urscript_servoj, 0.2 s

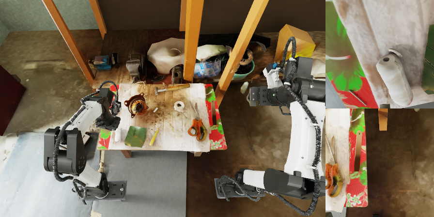R joints -13 76 98 -83 -6 -10, 277 -356 322, 50 0 -87, -2 -100 -1, 94. L joints -6 93 63 -59 0 13, 279 283 79, 3 0 -100, -32 -95 -1, 8. Camera -114 24 916, 51 0 -86, -2 -100 -2
servoj([-0.2349, 1.3336, 1.7162, -1.4445, -0.1133, -0.1804]) # right
rq_move(0) # right
servoj([-0.1010, 1.6205, 1.0944, -1.0232, -0.0062, 0.2295]) # left
rq_move(232) # left

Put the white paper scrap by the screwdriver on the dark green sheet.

servoj([-0.3372, 1.5770, 1.0116, -1.0158, 0.0040, -0.0854]) # left
rq_move(244) # left
